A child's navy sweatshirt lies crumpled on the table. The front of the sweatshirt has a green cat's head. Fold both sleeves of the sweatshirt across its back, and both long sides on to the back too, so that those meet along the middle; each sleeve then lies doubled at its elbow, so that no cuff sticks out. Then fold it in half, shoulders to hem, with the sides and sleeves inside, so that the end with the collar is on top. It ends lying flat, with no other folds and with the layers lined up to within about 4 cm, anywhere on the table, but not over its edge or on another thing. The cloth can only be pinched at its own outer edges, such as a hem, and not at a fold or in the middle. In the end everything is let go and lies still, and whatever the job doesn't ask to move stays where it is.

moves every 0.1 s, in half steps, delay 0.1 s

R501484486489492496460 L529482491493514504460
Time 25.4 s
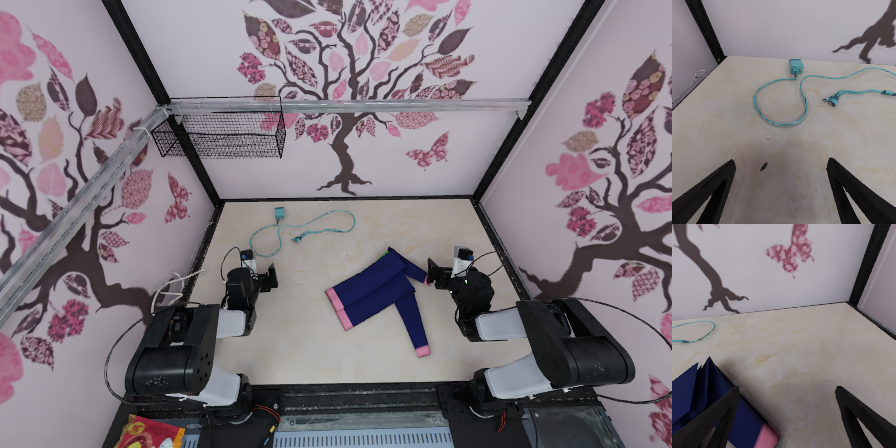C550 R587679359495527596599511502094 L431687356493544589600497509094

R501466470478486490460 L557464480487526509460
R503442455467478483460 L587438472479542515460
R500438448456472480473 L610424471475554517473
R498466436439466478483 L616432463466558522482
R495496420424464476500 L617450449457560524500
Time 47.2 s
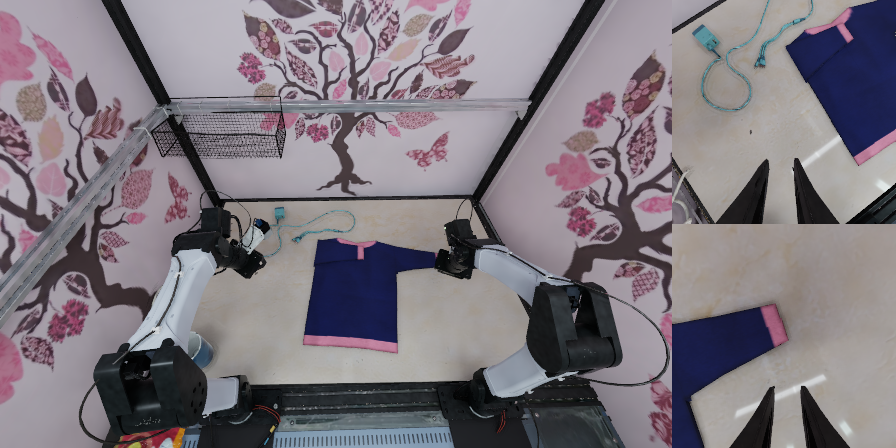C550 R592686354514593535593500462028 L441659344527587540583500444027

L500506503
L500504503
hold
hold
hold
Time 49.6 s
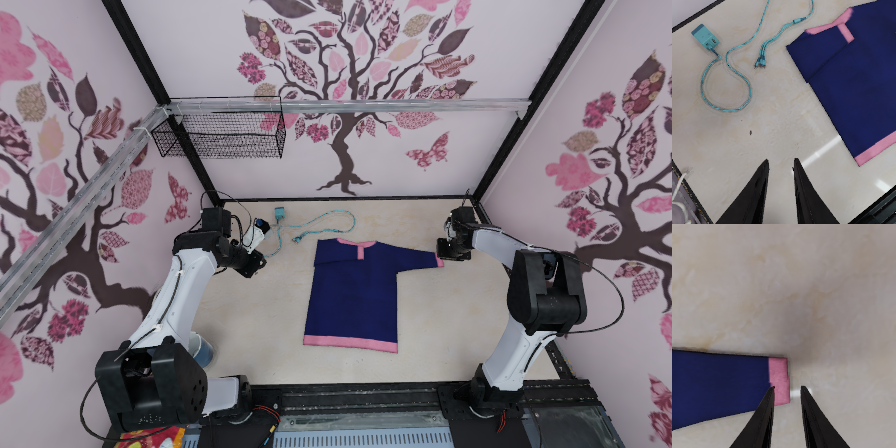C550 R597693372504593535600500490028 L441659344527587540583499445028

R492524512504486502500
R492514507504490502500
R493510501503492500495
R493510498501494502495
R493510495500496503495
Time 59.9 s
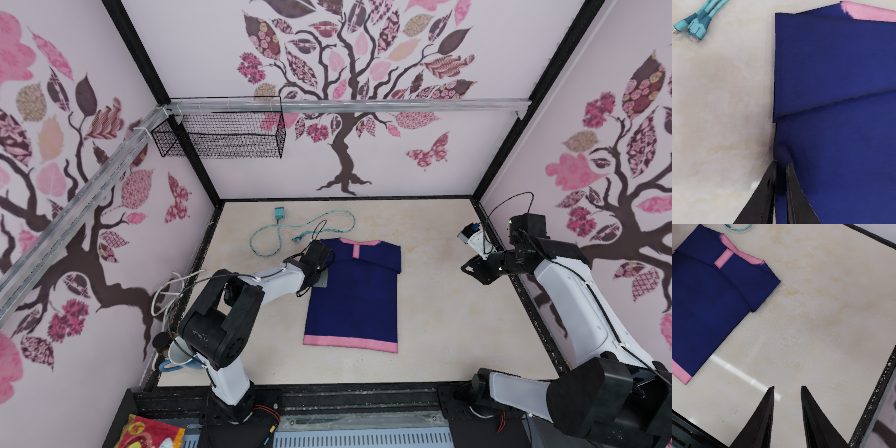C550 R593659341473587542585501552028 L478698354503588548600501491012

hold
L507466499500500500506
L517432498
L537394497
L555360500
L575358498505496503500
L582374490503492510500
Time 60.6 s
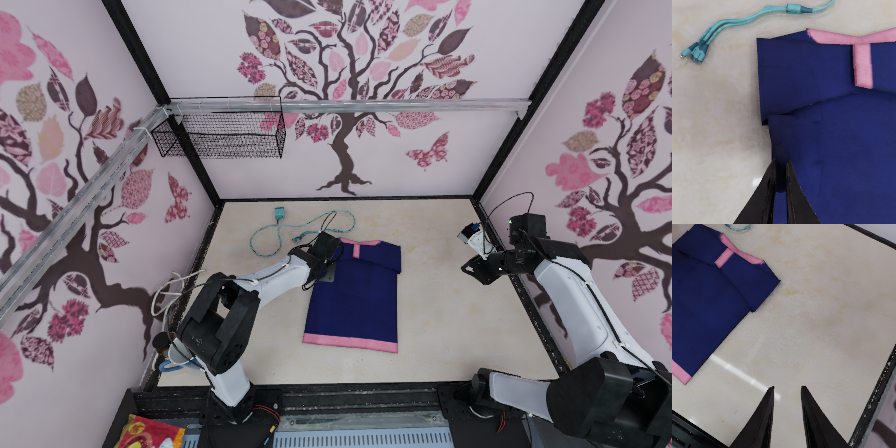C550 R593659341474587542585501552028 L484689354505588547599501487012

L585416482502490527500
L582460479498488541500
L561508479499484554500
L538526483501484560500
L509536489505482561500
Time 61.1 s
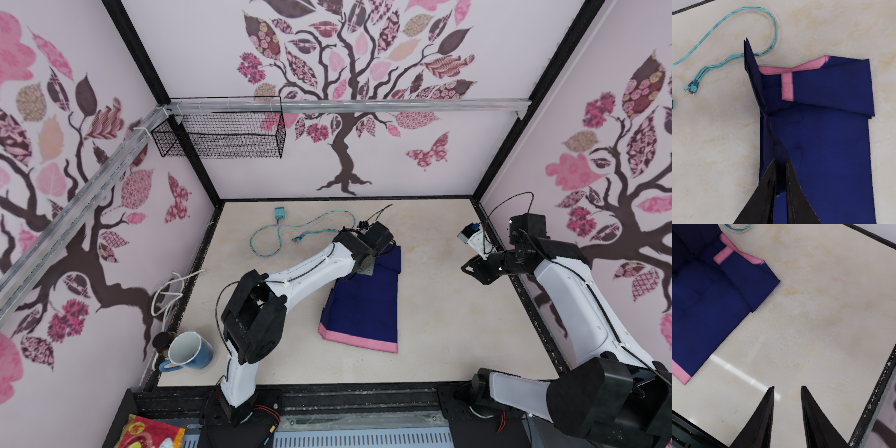C550 R593658341474587542585501552028 L512674353495587550597515483012

L496536498511484562500
L480544501513486560500
L470550502514488562500
L463548503513490555500
L463538506513492549500
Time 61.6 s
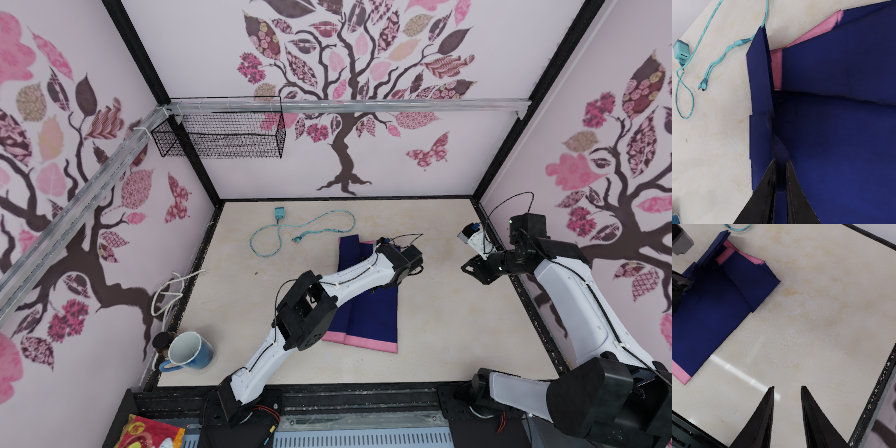C550 R593658341474587542585501552028 L517687351466579551588546486012

L466512506513494536526
L472488508512494524526
L478474508510496515515
L481472509509496511500
L481478509509496511500
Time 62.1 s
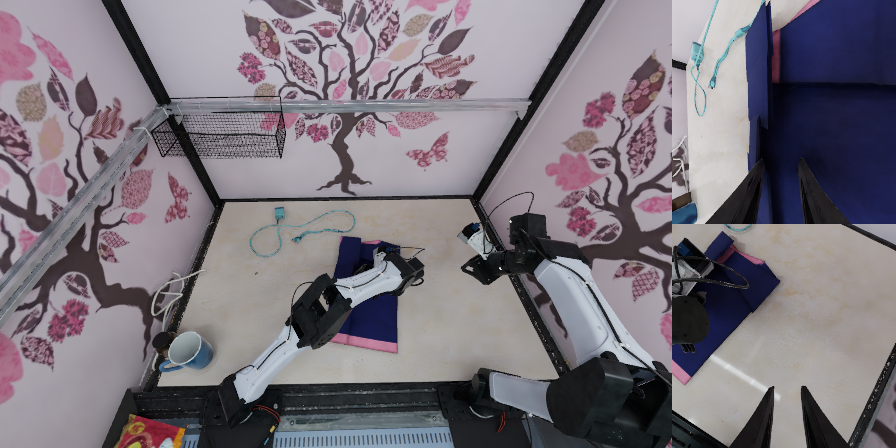C550 R593658341474587542585501552028 L515693351455573552580558488037

L480480507508496512500
L493452495505498509500
L507426483504498507500
L499404469500502500495
L484396453496506498495
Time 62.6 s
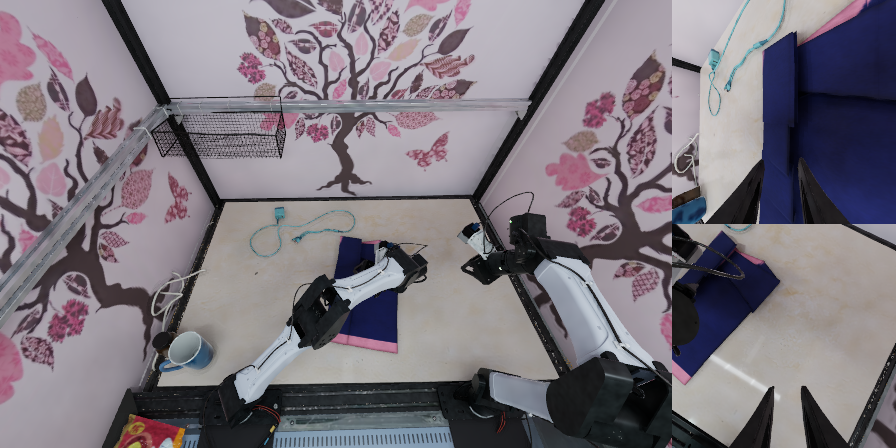C550 R593658341474587542585501552028 L516685352453569555580560492036

L430420449489514491493
L394426457488518476496
L378438465487524464500
L392448491491524450500
R473520505501514502500 L405466497491530447500
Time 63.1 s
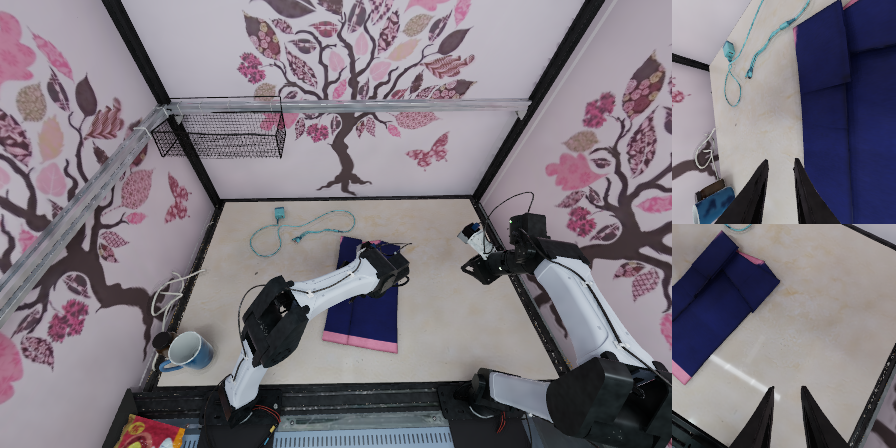C550 R593658341474587542585501552028 L496671341459574553580557482028

R443540510501526502500 L413480494490536448500
R412564515501542502500 L416482488488540449500
R407572517500558500500 L419476488489542451500
R410570530506570500500 L420472487491544450500
R415570539510578499500 L420474484492548451500
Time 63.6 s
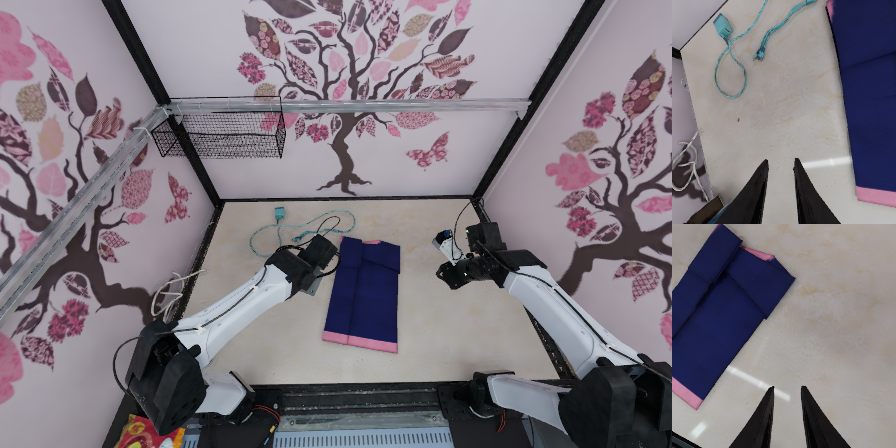C550 R575668341479588542591502542028 L467665337483586548590533472028

R420576542510582499500 L422476480492550454500
R423578543510584499500 L425474477495554454500
R435566541511578501500 L442478476496554459500
R443550538514572501500 L457480474497554460500
R470514539518554503500 L497480484504550468500
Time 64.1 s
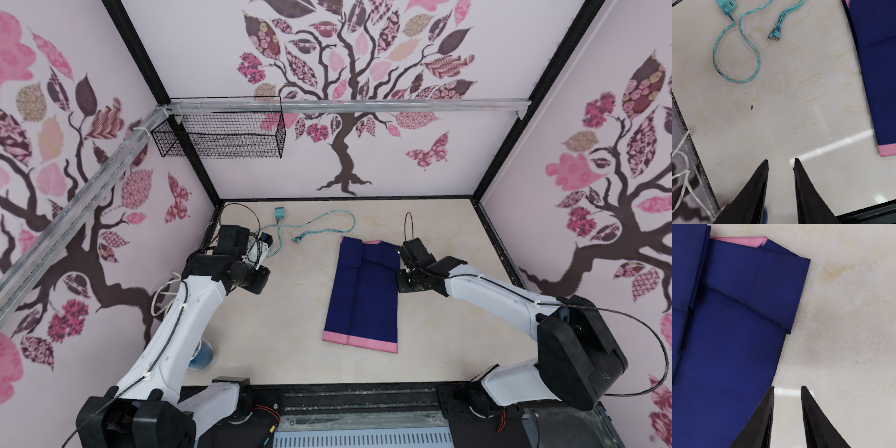C550 R554686343498590543600498508028 L441662333508591541592509461028

R492492533520538504500 L523474499510542475500
R512486524515524503500 L539476509514532483500
R514488517510514499500 L536476511514524485500
R515490514509510498500 L529476515515518487500
R512490511509506498500 L526476518516514488500
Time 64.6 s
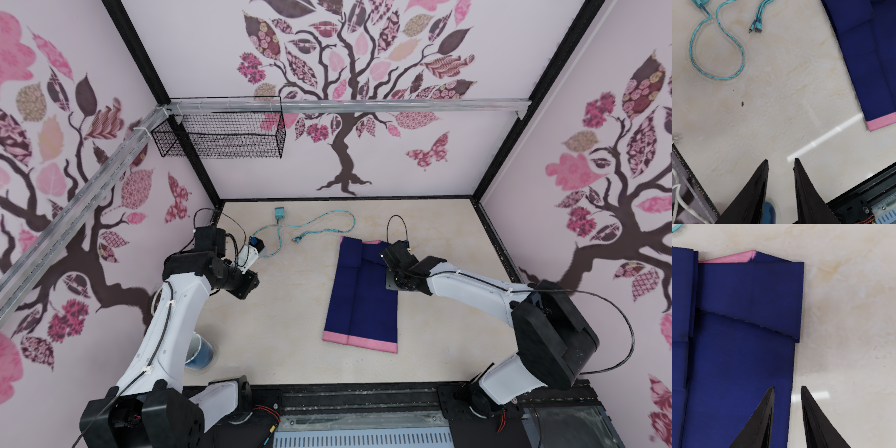C550 R550687346504588547600500491028 L439662330521591536586500450028

R509492511506504498500 L522480516515510490500
R508494506 L516482515512508492500
R505494503 L510486512510504494500
R504496502 L507490508507502496500
R503496500 L503492503
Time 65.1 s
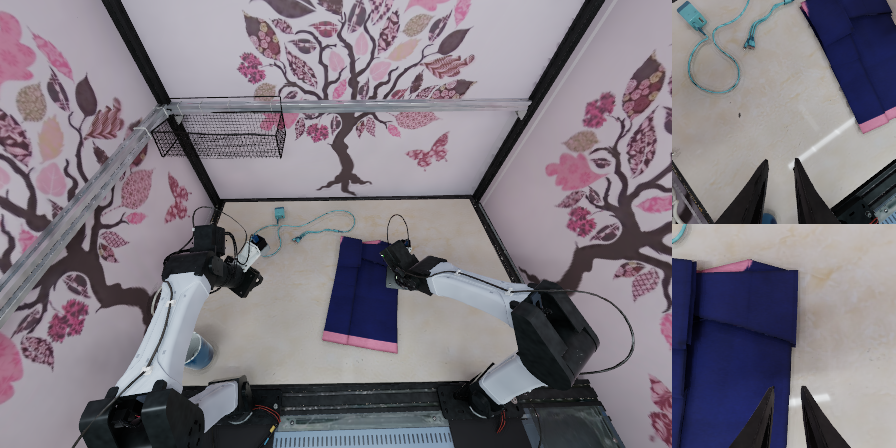C550 R551687347506587549599499489028 L441660332527588539583499445028

hold
hold
L499504498
L499504498
L499504498
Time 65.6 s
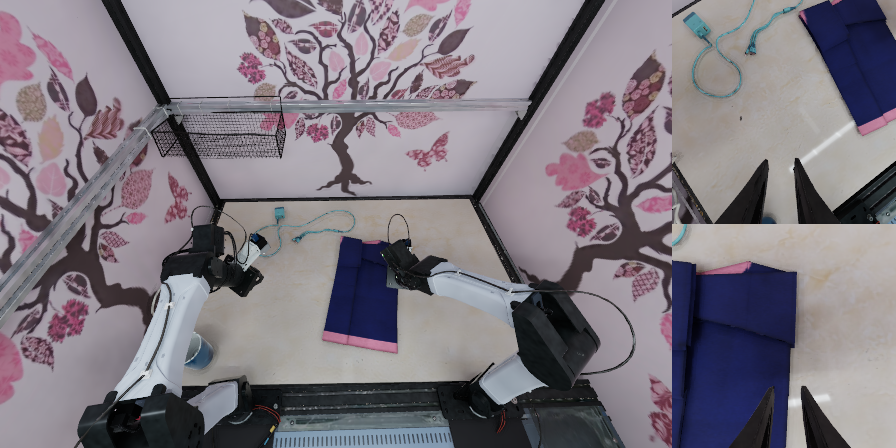C550 R551686347507587550599499488028 L442659332528587541583499444028

L499504498
L499504498
L499504498
L499504498
L499504498
R499528498500504500500 L499504498
R497554500500508500500 L499504498
R497570500500508500500 L499504498
R500584494497508497500 L499504498
R502566493497506497500 L499504498
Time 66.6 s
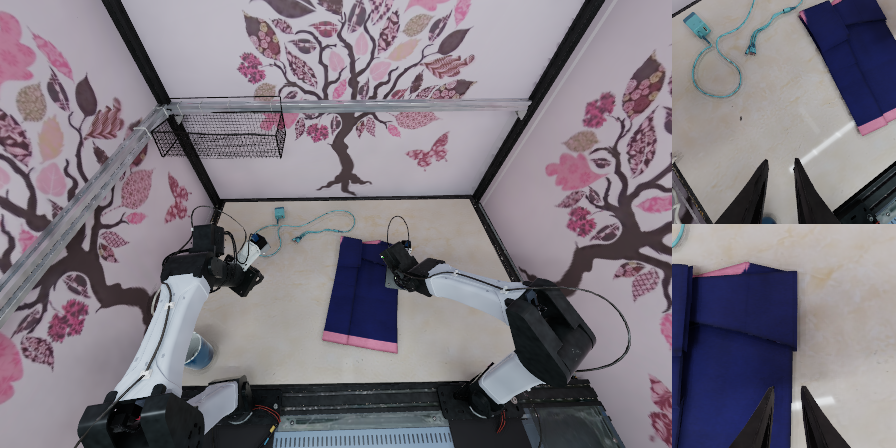C550 R551690348507586551599501486028 L442659332528587541583499444028

R500540497 L499504498
R499524498499502498495 L499504498
R500522497497502497495
R502524493497500497495
R502524493496500495495
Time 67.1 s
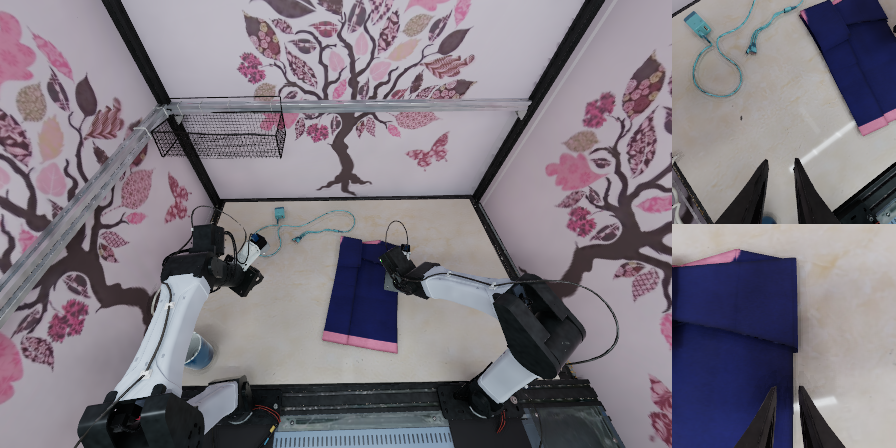C550 R551694348507586551599501484023 L442659332527587541583500445028

R503522492496500495495
R503516492497500497495
R502510493499500498495
R499504496499500498495
R499500498500500500495
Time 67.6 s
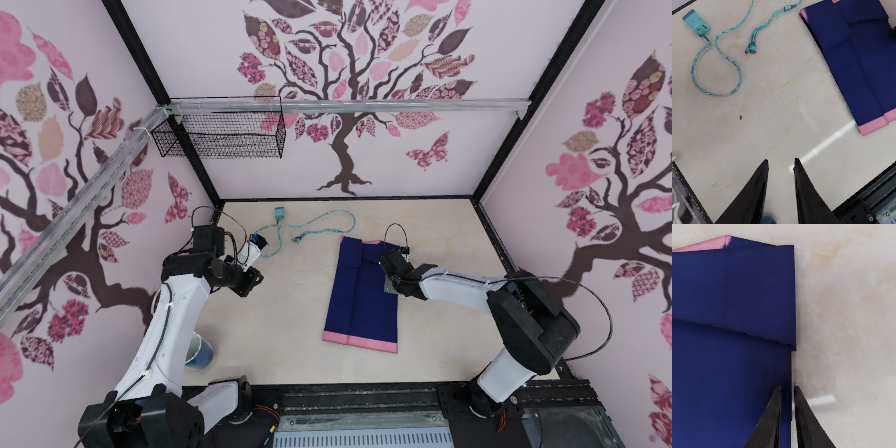C550 R552697348509586550599500483015 L442659332527587540583499445028

R499500498500500500495
R500500500500500500495
R500500500500500500495
R500500500500500500495
R500500500500500500508
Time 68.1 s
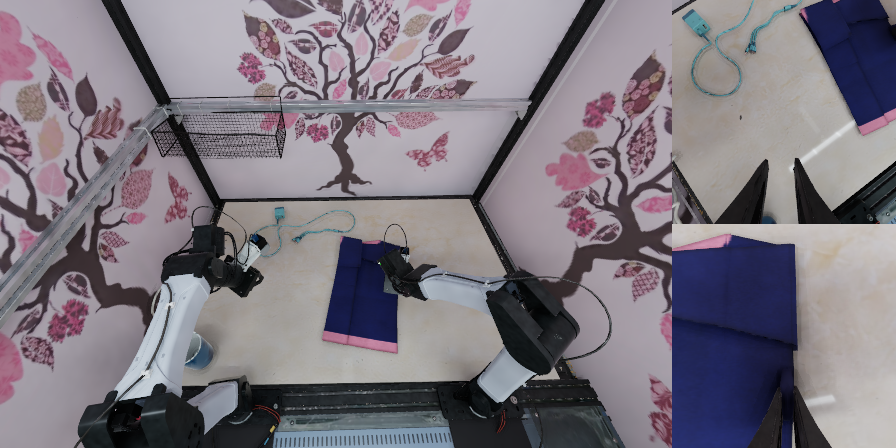C550 R552697347509586550599499483012 L442660332527587540583499445028

hold
hold
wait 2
R490462501
R481426503
R458386510
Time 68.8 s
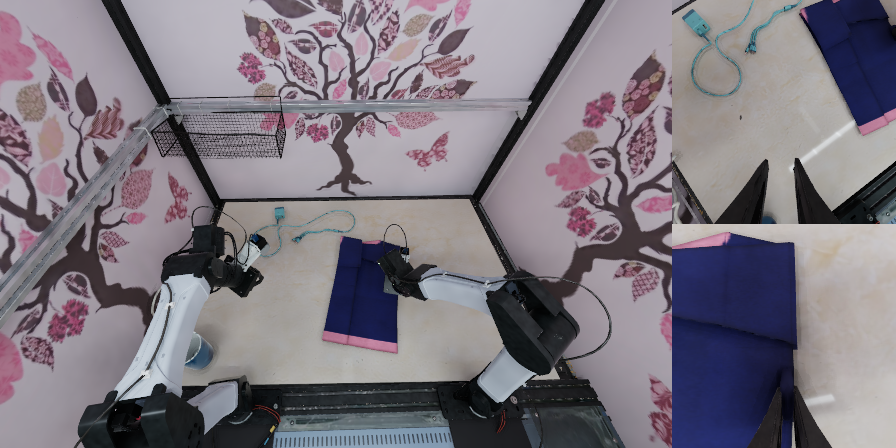C550 R552697347509587549599499483012 L442660332527587540583499445028

R439358515
R418364512500500494500
R410384506497502484500
R409438502488504465500
R416484498483506449500
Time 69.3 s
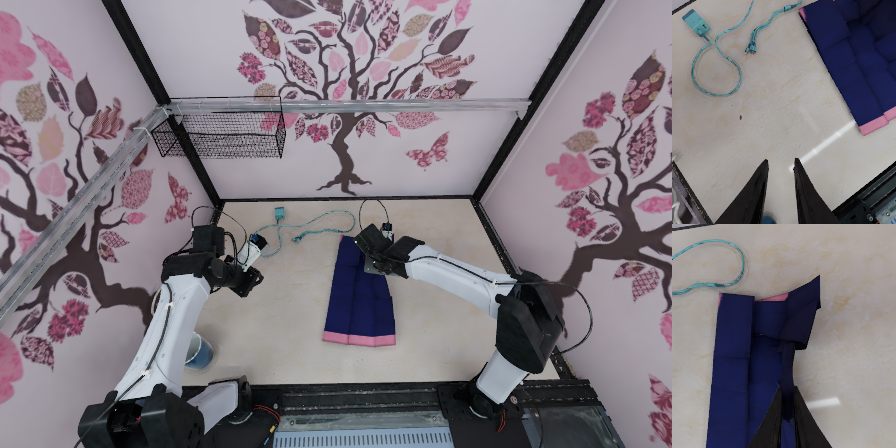C550 R531672353507584553599500487012 L442660332527587540583499445028

R445520495482508439500
R470532489484508435500
R501544486486508435500
R514552488489508435500
R532566485490506443500
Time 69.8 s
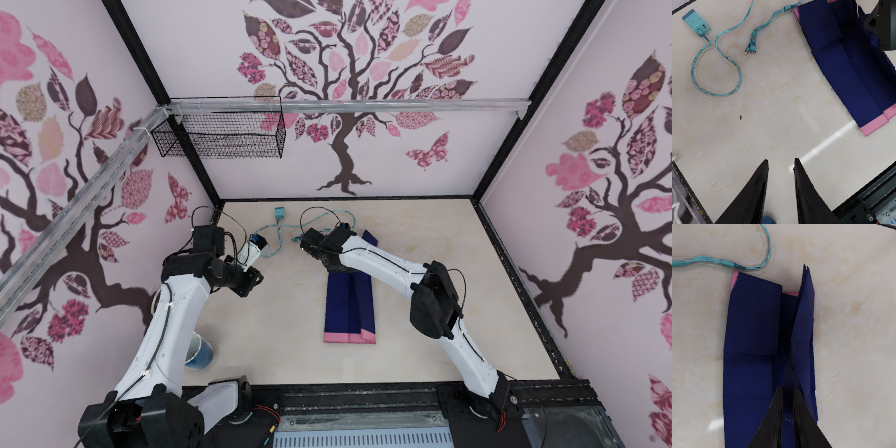C550 R512677356529583547596474487012 L442660332527587540583499445028

R541572486491504450500
R542542485493502464526
R529514491496504480526
R519498494498504489515
R517488496499502490500
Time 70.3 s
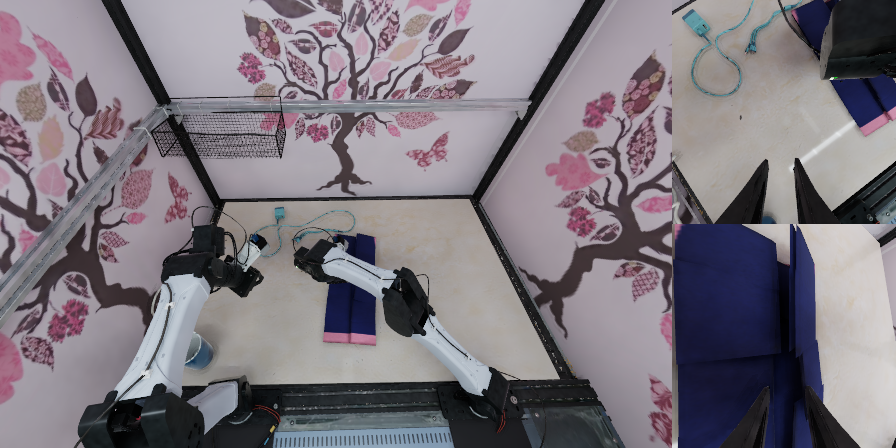C550 R514691354550575543586451487037 L442660332527587540583499445028

R517488496498500491500
R517490496497500490500
R505458488500496497500
R491426481505490503500
R482402489502478506495
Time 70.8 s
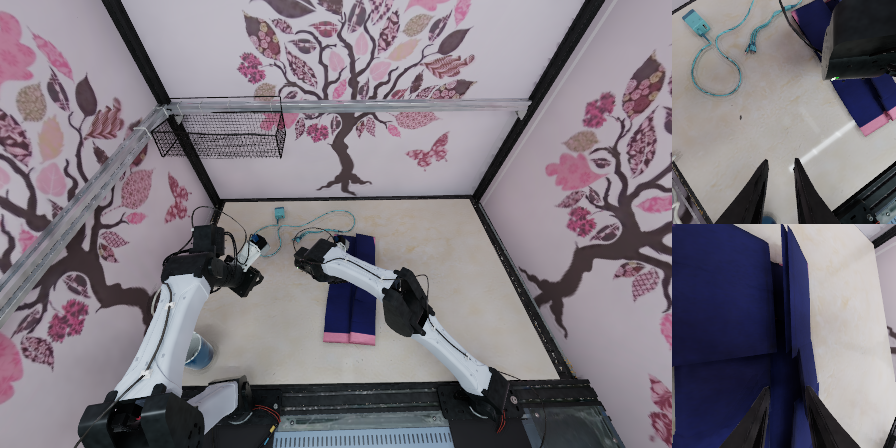C550 R515689354552574543585449487037 L442660332527587540583499445028

R480378499497466508495
R497398527485454505493
R515430551476444500500
R522466563470434499500
R525492568467430505500
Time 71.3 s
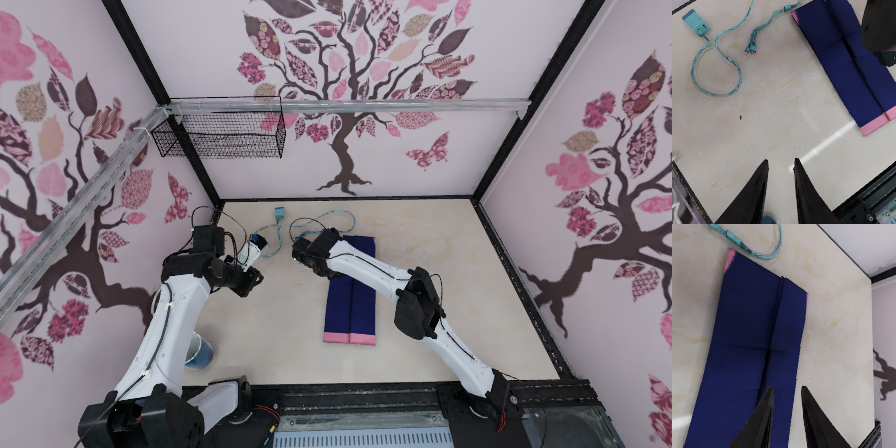C550 R514676356542576549584447510029 L442660332527587540583499445028

R512498569468424512500
R492490567472418519500
R481482567474414525500
R481480567475414527500
R484480564475412527500
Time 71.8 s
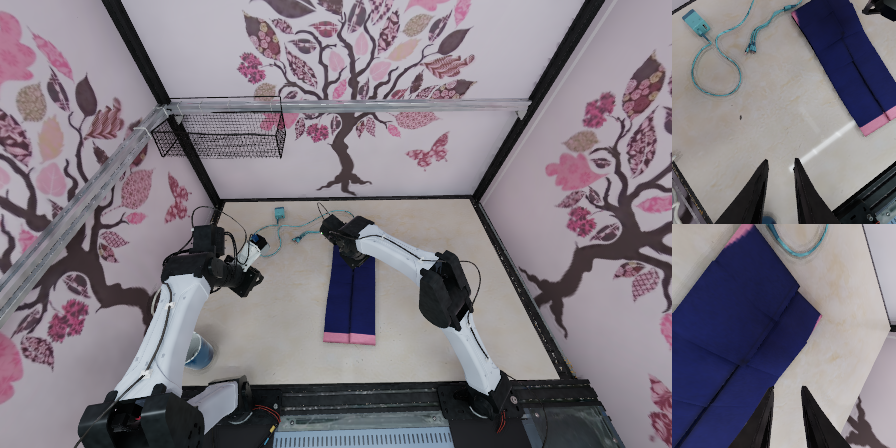C550 R523680368526587542570453554029 L442660332527587540583499445028

R488482563476412524500
R489480557476410524500
R486478560477410525500
R486488560476410524500
R493510553473410518500
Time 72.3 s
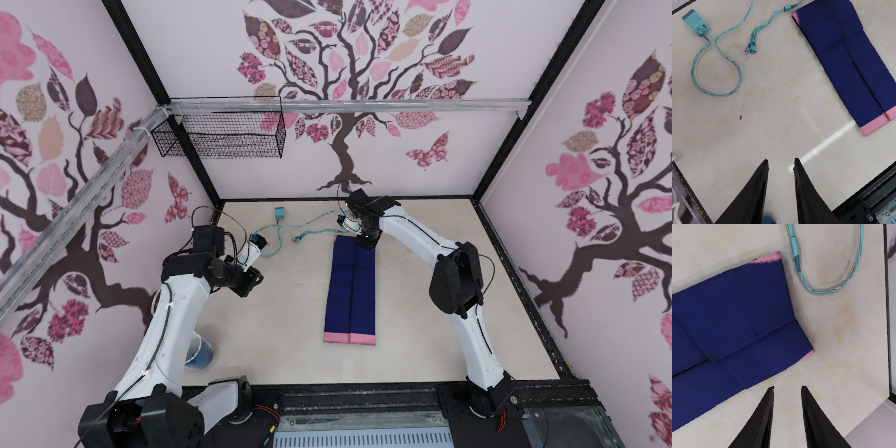C550 R527678381501594533542470586029 L442660332527587540583499445028

R499522538479416515500
R501520526487422519500
R494508502492442518500
R481492503497462518500
R474486504502476517500
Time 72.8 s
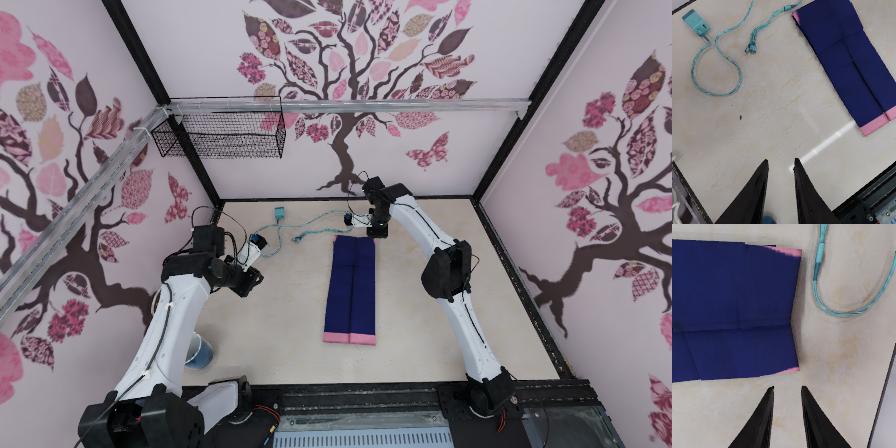C550 R531682390488597520508481598029 L442660332527587540583499445028

R474486504503484516500
R477492501500488516500
R479494503499490514500
R480490504500492513500
R483490504503496510500
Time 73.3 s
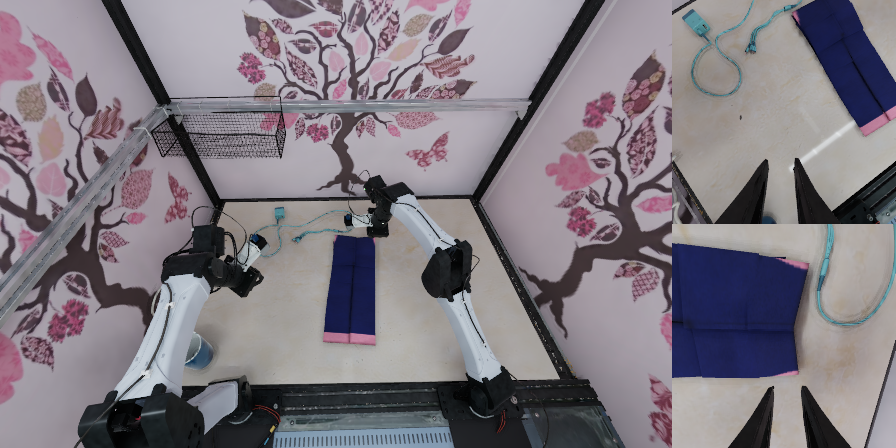C550 R529681390482597519501481598029 L442660332527587540583499445028

R491498502501498507500
hold
R500488503
R500484503
R501486502
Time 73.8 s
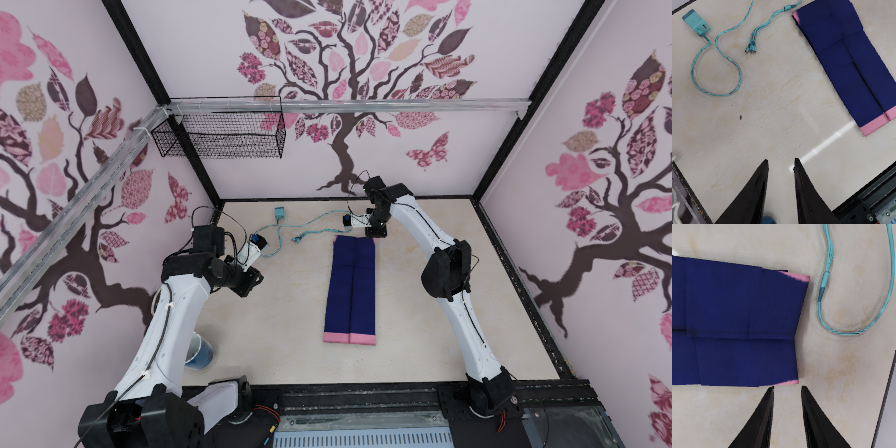C550 R527683390478596518500482598029 L442660332527587540583499445028

R503486500
R503488500
R503488500
R503488500
R503490500
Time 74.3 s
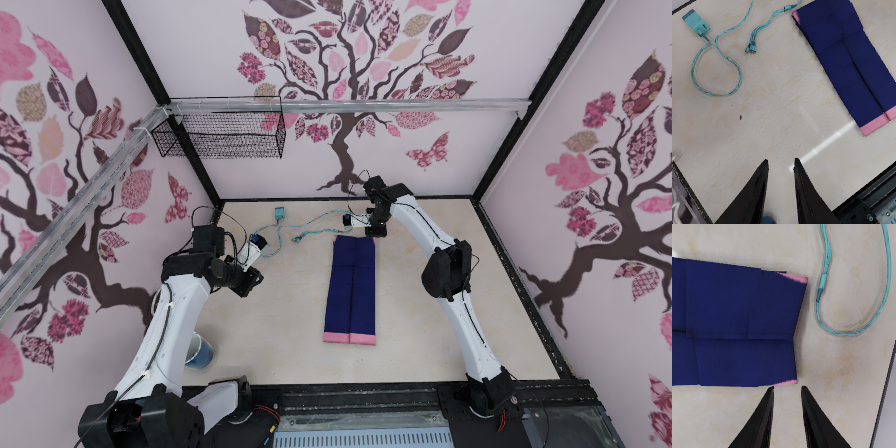C550 R527682390478596518500481598029 L442660332527587540583499445028

R503494500
hold
R502504499
R502504499
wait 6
R483512504500510506500
R461522510498518513500
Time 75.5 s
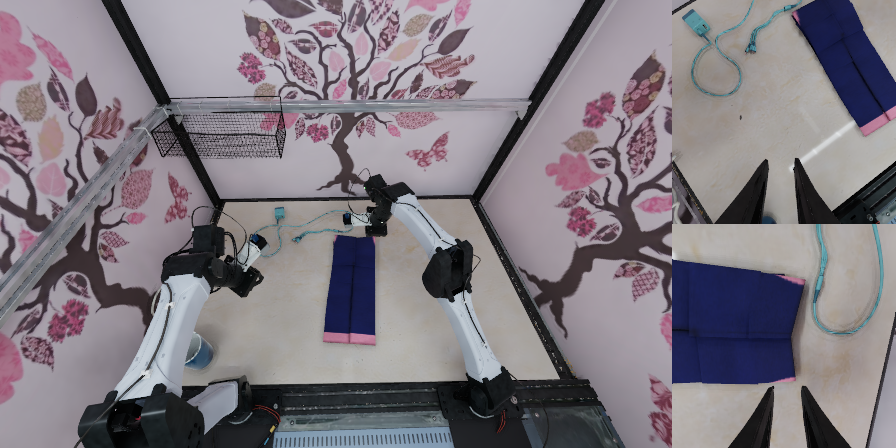C550 R527681390478596519500480598029 L442660332527587540583499445028

R439530515497528521500
R422538523496534530500
R413554522495532531500
R416570519492528528500
R439582515490518519500
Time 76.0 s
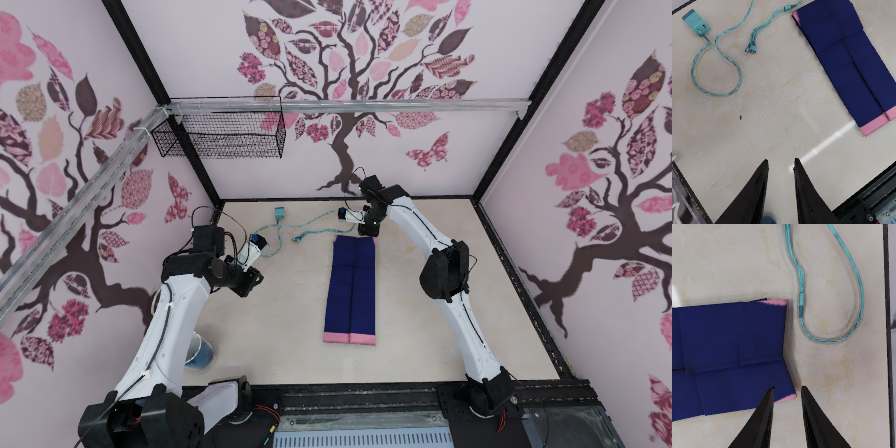C550 R521681392473593524518481597029 L442660332527587540583499445028

R461588510489510512500
R474570507491504508500
R478550505494502505500
R480540501495500504495
R481536503497500505495
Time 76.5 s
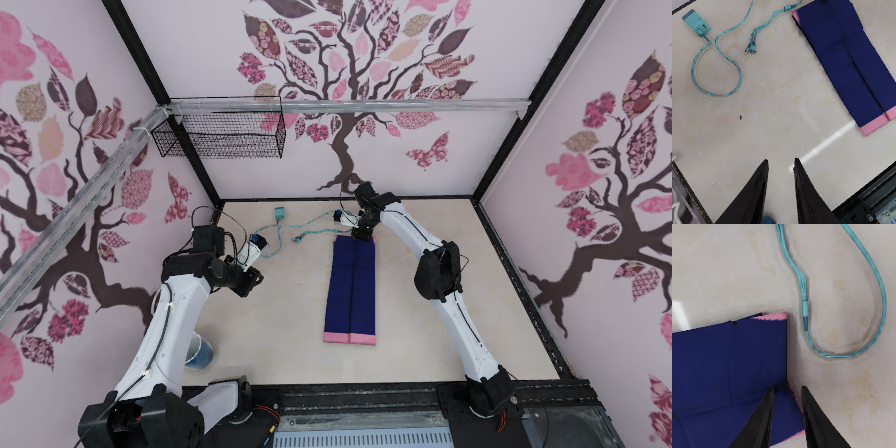C550 R516690394469592523527486595028 L442660332527587540583499445028

R481532503497498505495
R482534500495498504495
R485532497495498504495
R487524498497498503495
R490506498500498503495
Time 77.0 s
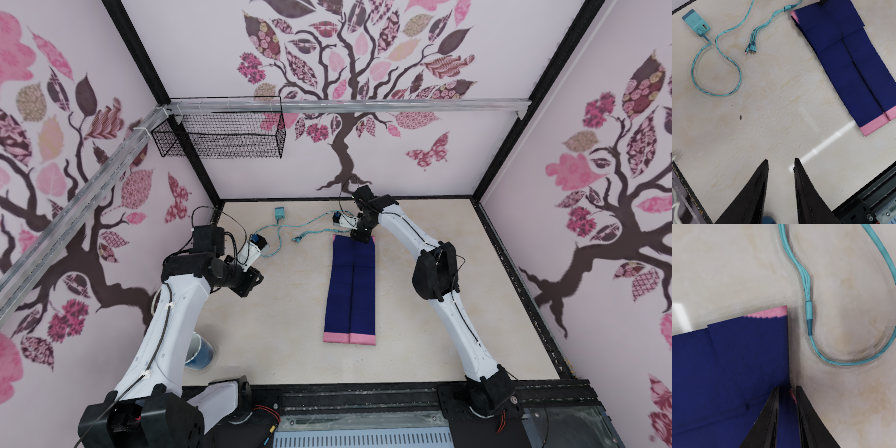C550 R515693394468592521527487595019 L442660332527587540583499445028

R495504497500498500495
R500506497499500498495
R503506497497500497495
R503506497497500497495
R504506499499500498495
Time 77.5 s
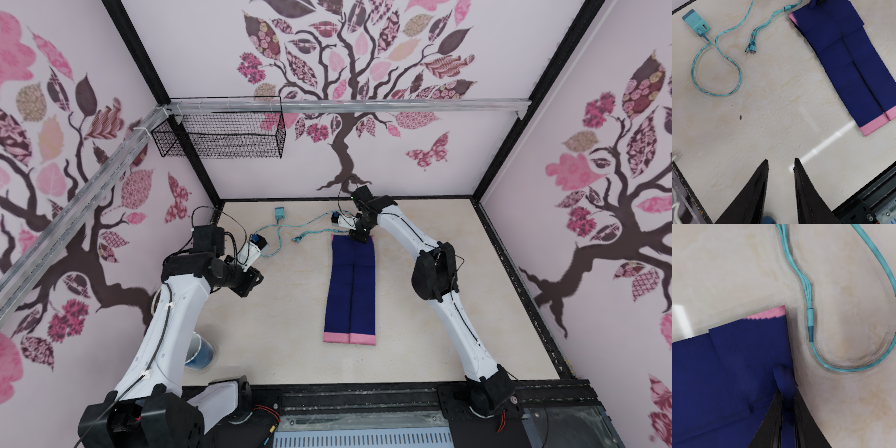C550 R513693394467592522527487596012 L442660332527587540583499445028

R505502496499500498495
R506502495499500498495
R506502495497500497508
R508500493
R508498493
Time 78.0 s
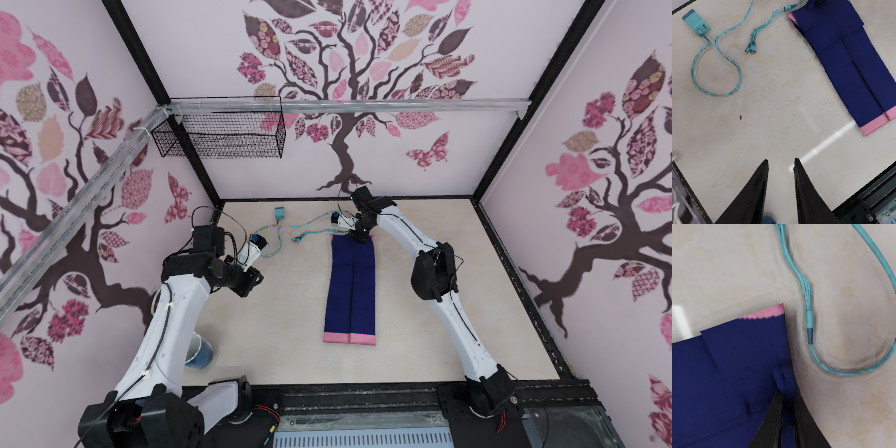C550 R513694395466591522527487595011 L442660332527587540583499445028

R506498495
R505498496
R504496499
R503496500
R503496500
